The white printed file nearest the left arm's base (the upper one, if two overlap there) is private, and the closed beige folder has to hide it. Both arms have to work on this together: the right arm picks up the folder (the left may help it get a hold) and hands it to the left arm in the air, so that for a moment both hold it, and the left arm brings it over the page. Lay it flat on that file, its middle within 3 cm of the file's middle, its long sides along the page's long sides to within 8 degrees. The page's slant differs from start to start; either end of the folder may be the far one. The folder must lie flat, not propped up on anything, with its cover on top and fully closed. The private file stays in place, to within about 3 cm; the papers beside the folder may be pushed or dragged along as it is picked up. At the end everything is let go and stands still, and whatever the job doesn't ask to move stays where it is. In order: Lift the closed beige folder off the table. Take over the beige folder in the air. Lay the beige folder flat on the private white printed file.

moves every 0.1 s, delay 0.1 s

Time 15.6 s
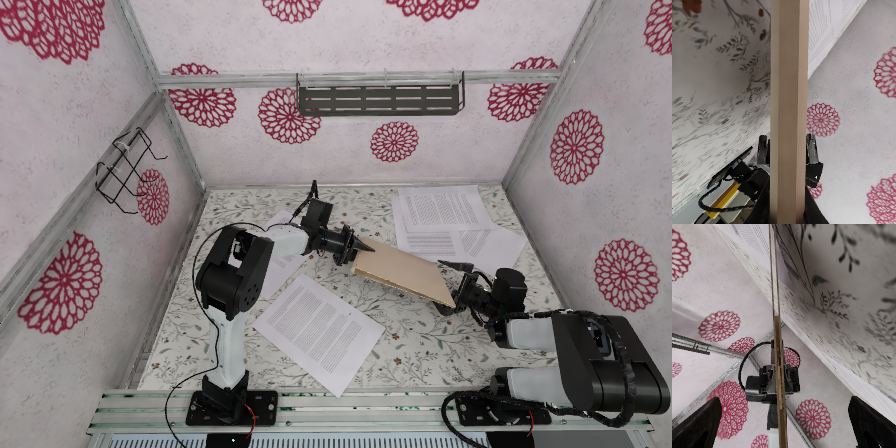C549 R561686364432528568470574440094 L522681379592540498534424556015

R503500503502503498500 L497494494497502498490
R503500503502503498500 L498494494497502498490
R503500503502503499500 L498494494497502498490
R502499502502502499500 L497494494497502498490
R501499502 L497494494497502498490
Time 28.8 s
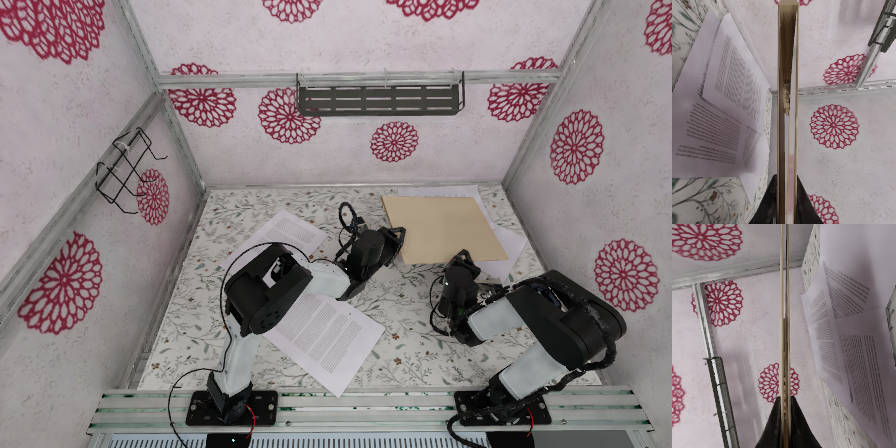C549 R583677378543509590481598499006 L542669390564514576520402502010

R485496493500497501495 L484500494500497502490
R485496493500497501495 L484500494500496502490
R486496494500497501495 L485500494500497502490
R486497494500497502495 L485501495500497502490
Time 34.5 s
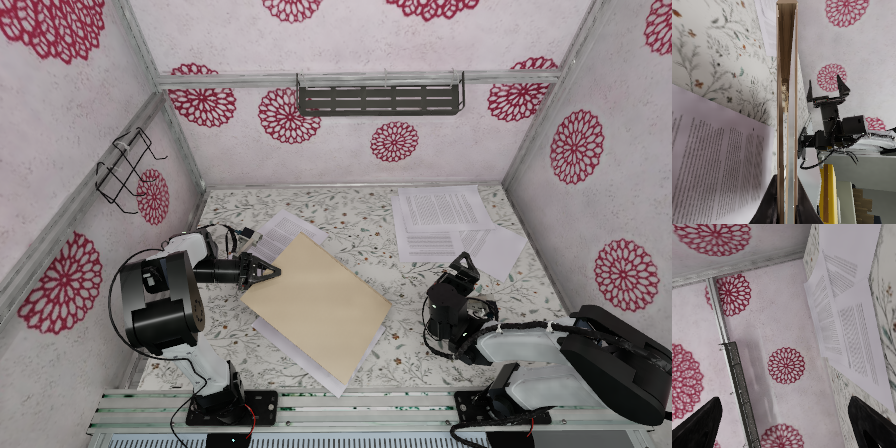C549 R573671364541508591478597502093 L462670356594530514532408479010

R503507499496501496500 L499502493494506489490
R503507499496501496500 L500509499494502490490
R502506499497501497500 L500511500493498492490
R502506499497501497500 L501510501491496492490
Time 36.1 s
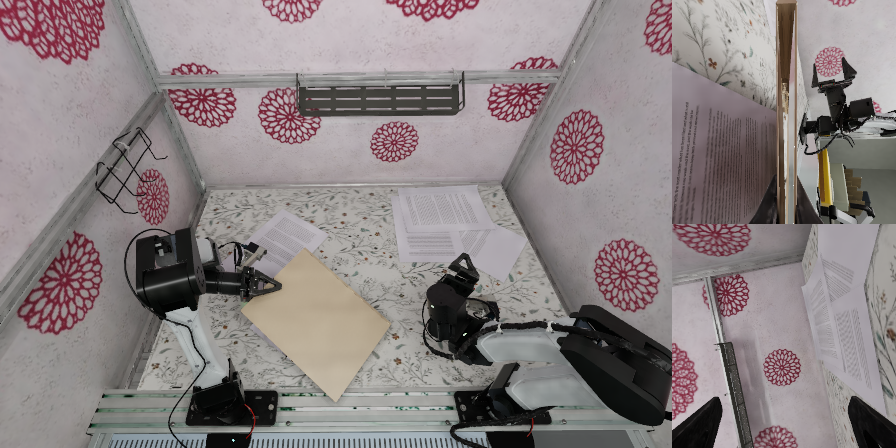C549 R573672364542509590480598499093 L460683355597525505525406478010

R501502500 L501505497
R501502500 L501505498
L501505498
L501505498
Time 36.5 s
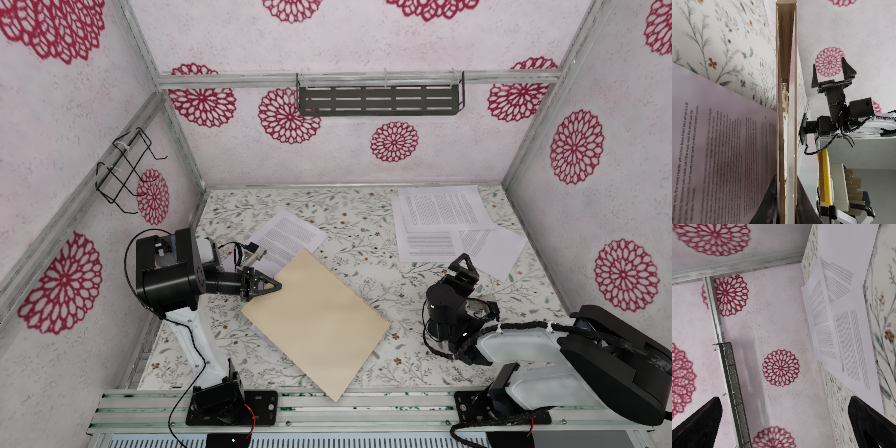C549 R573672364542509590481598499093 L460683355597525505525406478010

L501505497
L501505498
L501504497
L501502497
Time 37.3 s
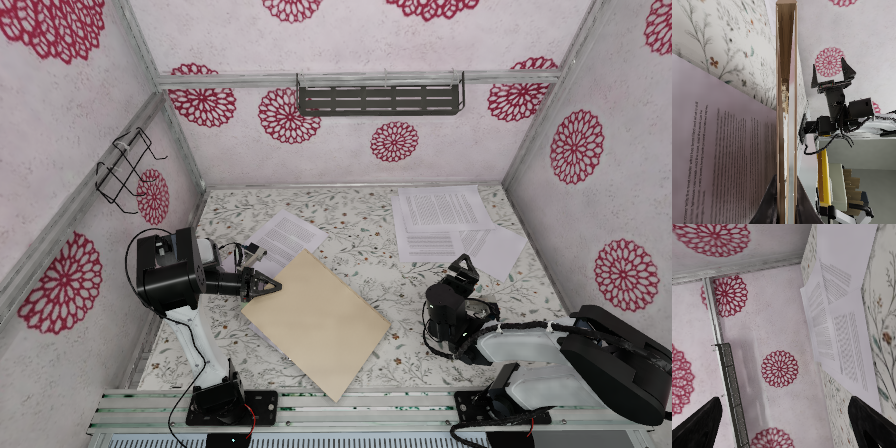C549 R574673364543510590481598498093 L460684355597524505525405479010

L501502498
hold
hold
hold
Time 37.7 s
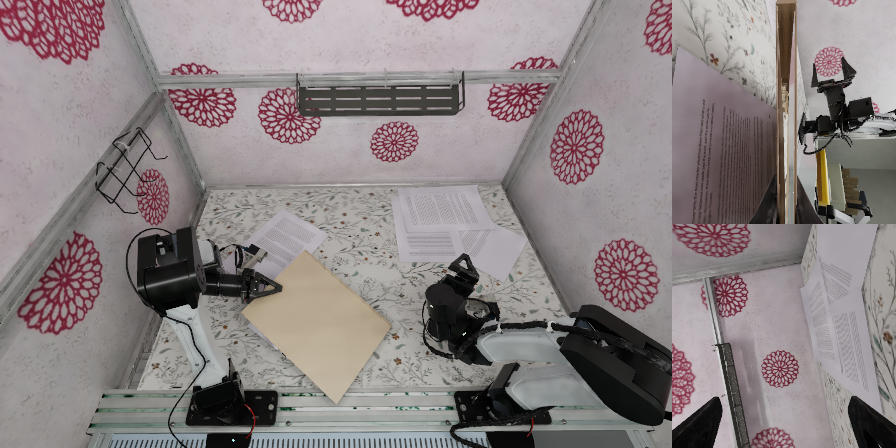C549 R574673364543510590481598498093 L461685354597524505524405480010

hold
hold
hold
hold
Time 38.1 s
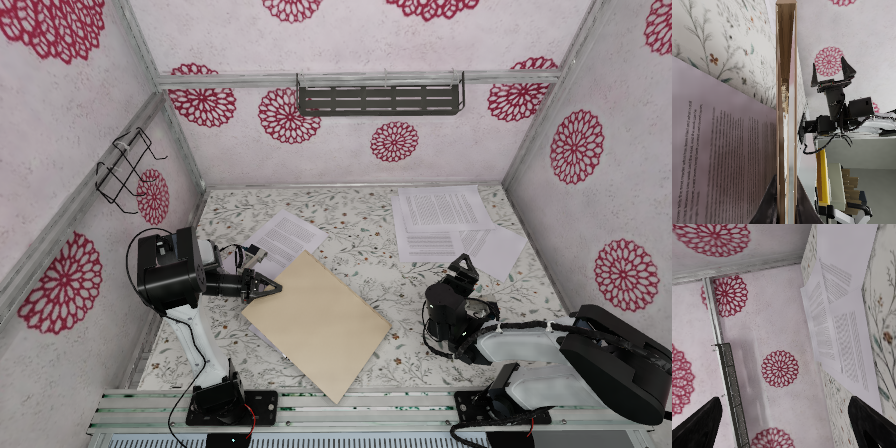C549 R574673364543510590481598498093 L461685354597524505524405480010

hold
hold
L497502499495497504540
L494506498491494509540
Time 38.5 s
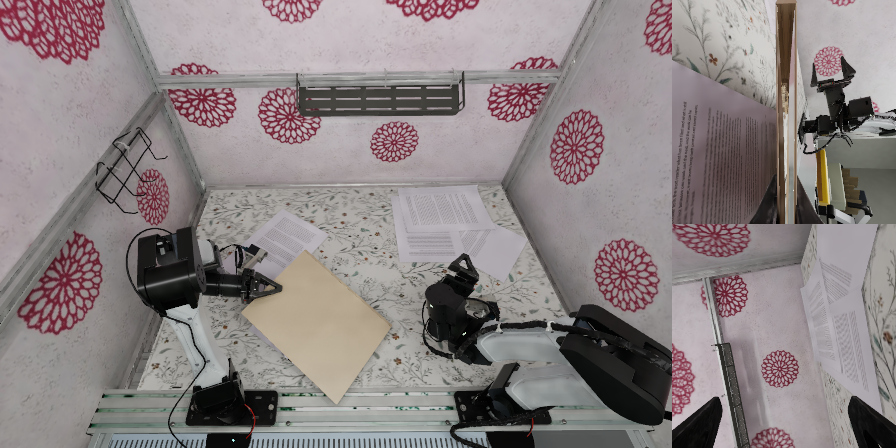C549 R574673364543510590481598498093 L461685354597524505524405479015

L494507500488493512540
L495504504487492512540
L497505507485492511539
L500507506483492510521
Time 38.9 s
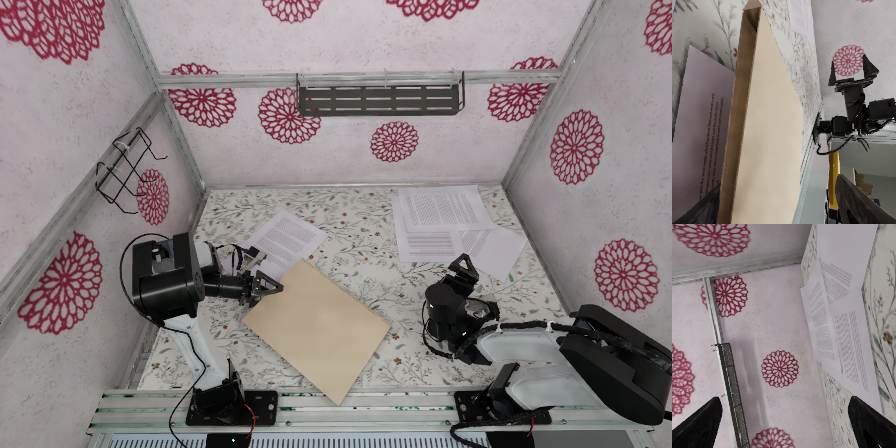C549 R574673364543510590481598498093 L459688354593535507536409481081

L502508505482492510500
L505507505484492510500
L505508503484493509500
L505510500485494508500
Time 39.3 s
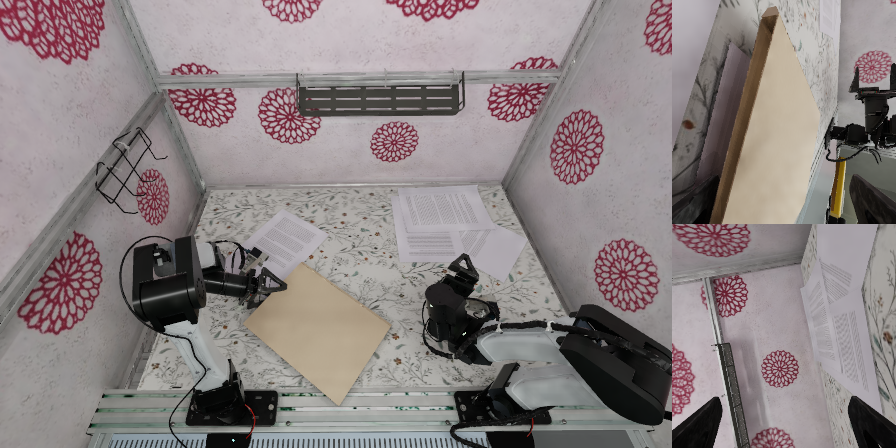C549 R574673364543510590481598498093 L459693356588547506547412491093

L499504502487495504500
L493497503490496501500
L488494507491497499500
L484493510492497498500
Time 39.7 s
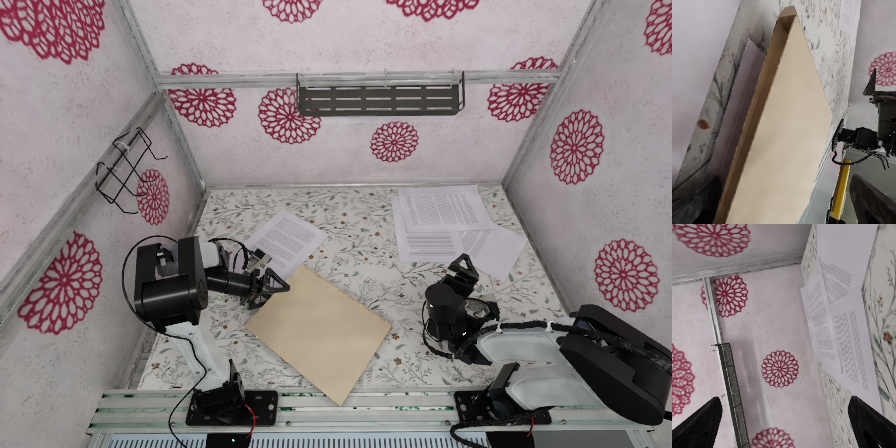C549 R574673364543510590481598498093 L458695357585552504553415495093

L483493510491496498500
L484492507489496497500
L489479503488496497500
L494466499488496496500
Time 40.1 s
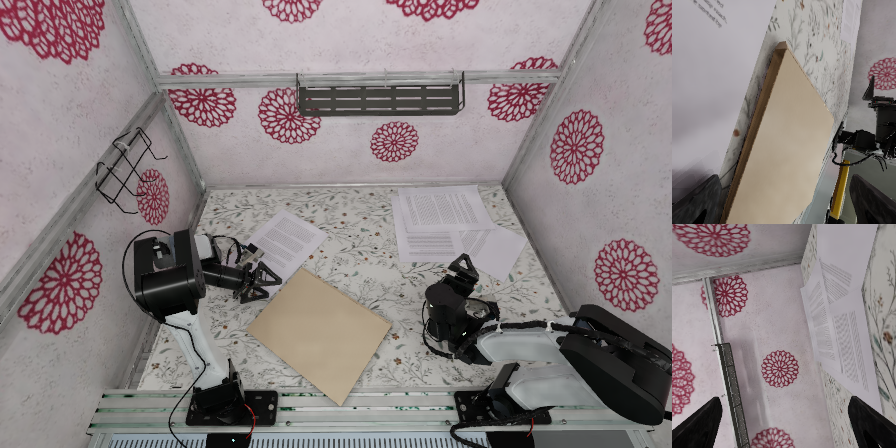C549 R574673364543510590481598498093 L453695361585552505552415496093

L496457500491496497500
L496452503494496498500
L497461503495496498500
L499471499494496498500
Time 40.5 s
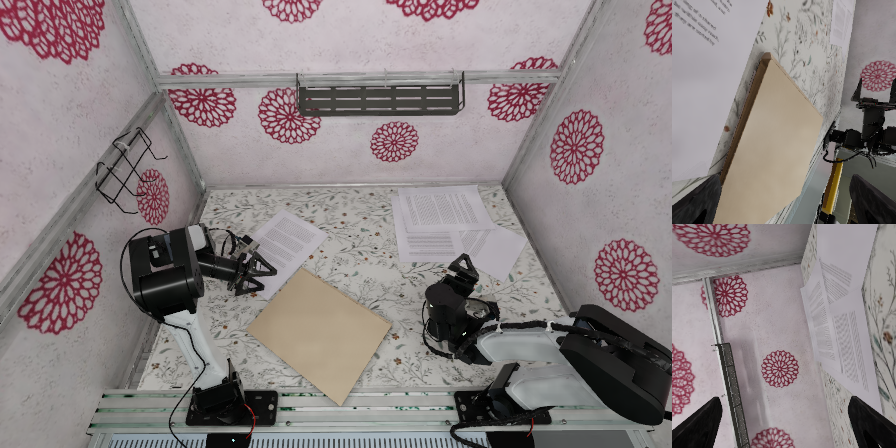C549 R574673364543510590481598498093 L451687364586552504552414497093

L501482495492496498500
L502486495492496498500
L501487497494496498500
L501487497494496498500
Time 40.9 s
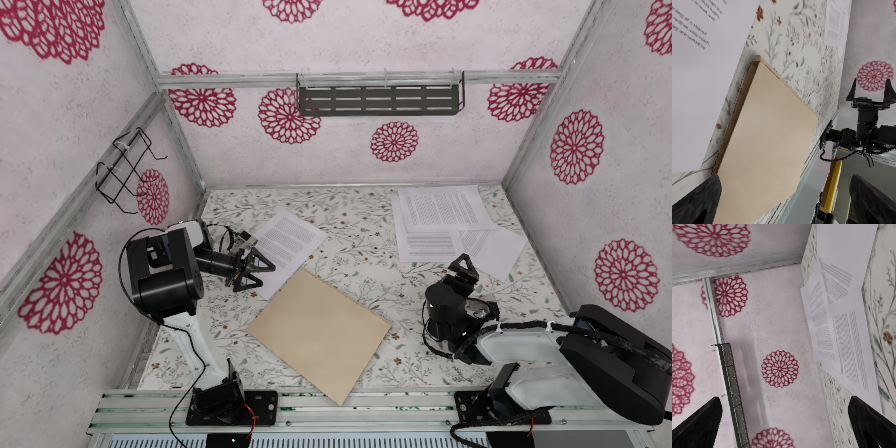C549 R574673364543510590481598498093 L451684364586551504551414498093

L501487498494496498500
L501487498494495498500
L500488498494495498500
L500488498494495498500
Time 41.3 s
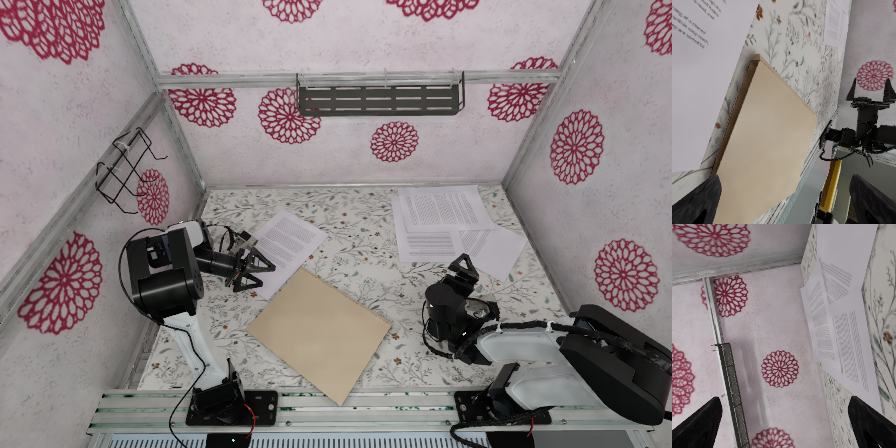C549 R574673364543510590481598498093 L451684364586551503551414498093

L501488498494495498500
L501488498494496498500
L501488498494496498500
L501488498494496499500
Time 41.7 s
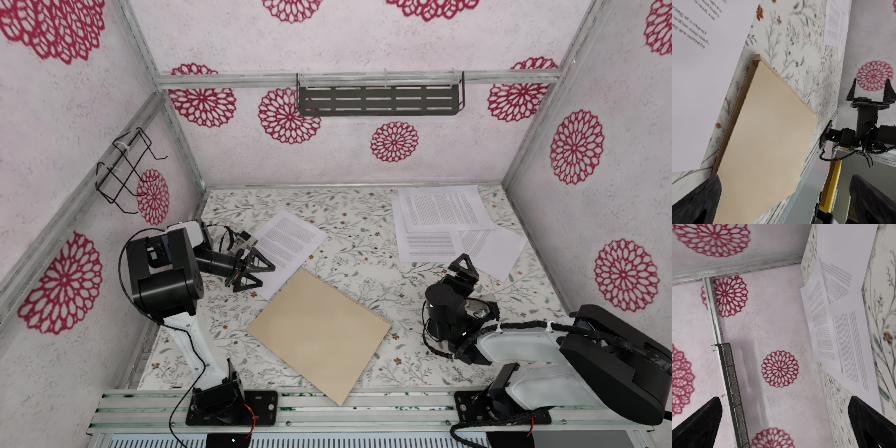C549 R574673364543510590481598498093 L451684364586551504551414498093

L501488498494496499500
L501488498494495498500
L501488498494495498500
L501488498494496498500
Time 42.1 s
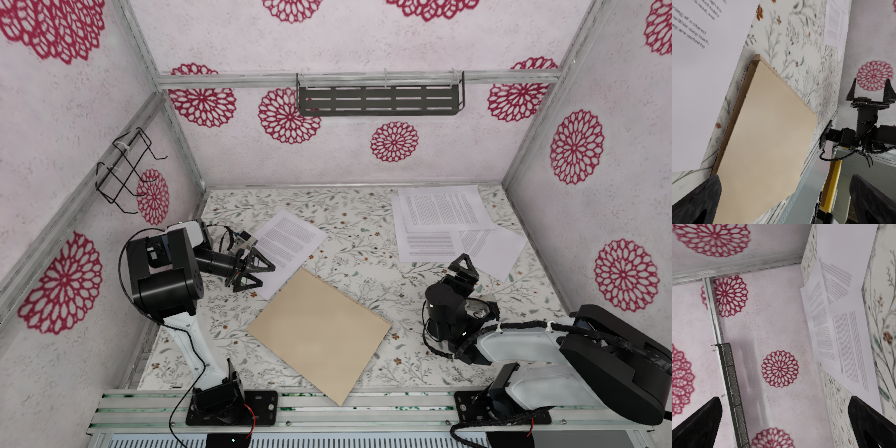C549 R574673364543510590481598498093 L451684364586551504551414498093

L501488498494496498500
L501488498494496499500
L501488498494495499500
L501488498494495498500
L501488498494495498500
L501488498494495499500
done
